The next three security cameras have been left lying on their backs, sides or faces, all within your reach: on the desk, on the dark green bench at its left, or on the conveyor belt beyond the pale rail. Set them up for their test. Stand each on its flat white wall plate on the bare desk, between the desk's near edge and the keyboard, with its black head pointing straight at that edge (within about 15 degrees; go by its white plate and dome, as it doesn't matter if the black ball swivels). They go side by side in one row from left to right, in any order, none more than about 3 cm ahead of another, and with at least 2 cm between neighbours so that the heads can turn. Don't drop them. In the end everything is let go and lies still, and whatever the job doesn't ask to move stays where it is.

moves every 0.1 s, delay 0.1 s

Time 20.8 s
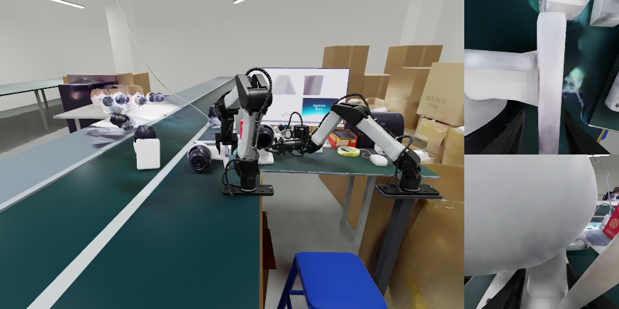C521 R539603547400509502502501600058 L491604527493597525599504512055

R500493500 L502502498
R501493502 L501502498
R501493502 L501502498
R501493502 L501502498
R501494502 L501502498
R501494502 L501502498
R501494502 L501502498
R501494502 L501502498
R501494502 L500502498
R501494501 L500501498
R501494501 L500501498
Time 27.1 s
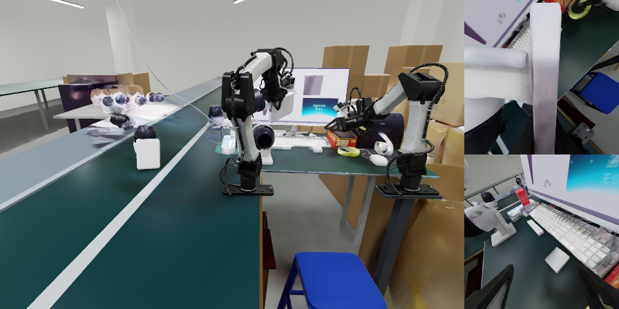C521 R625582562422538550561526575093 L551550522529584545557523421019

R529484492504507496500 L588486512512524494490
R516488492504503497500 L587496508507519493490
R508490493504501498500 L585505505503514492490
R503491494504500498500 L577518506498506493490
R502491494504500498500 L573527507494500493490
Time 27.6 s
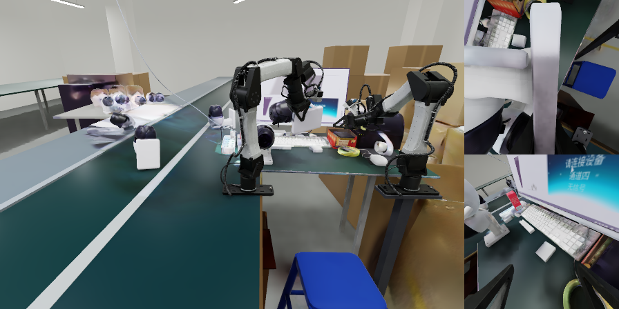C521 R634579562427540556567524570093 L577562517532591525529516406019

R502490494504500498500 L566535513496496493490
R502490494504500498500 L562541518497495494490
R502490496504500499500 L550541519501497493490
R501494498 L538543517503498494490
L526537513504500494490
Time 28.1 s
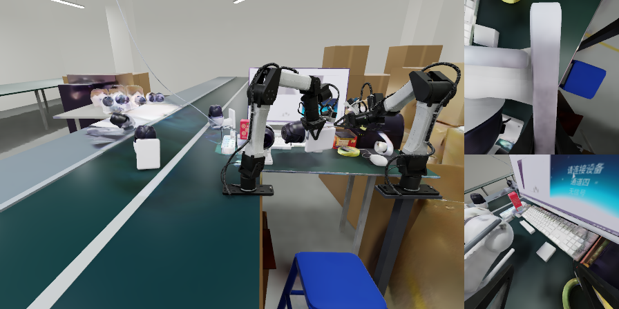C521 R634577560428539557567521571093 L592585516525596512531504405019

L521530511505500494490
L521522511506500493490
R501498501 L520518511506501493490
R500498501 L520513511505501494490
L519511510505501494490
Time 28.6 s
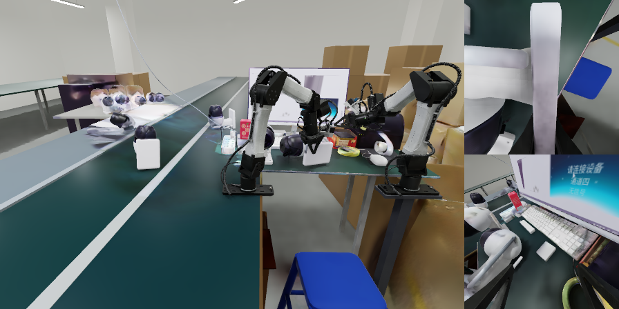C521 R634577560428539557568521571093 L591599515521597509532502405019

L518507510505501494490
L517505509505501494490
L516503509504501495490
L515503508504501495490
L514503507503501496490
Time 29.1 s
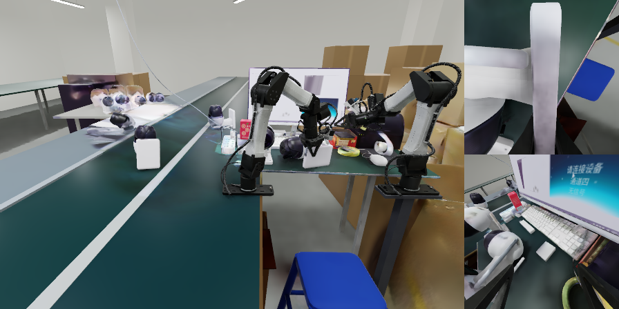C521 R634577560428539557568521571093 L591602516521597510532503405019

L514503507503501496490
L514503507503501496490
L514503507503501496490
L514503507503501496490
L513502506503501496490
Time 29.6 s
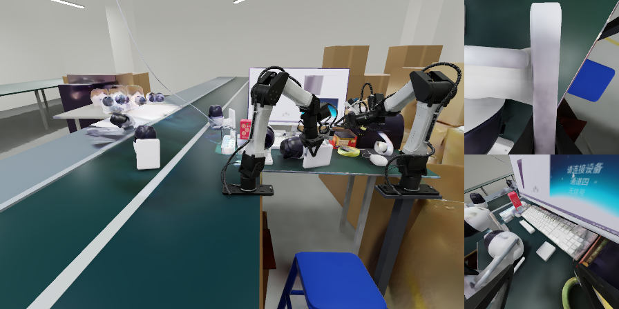C521 R634577560428539557568521571093 L592602516522597511532503405019

L510501504502501497490
L507501502
L506501502
L506501502
L506501502
L506501502
L505501502
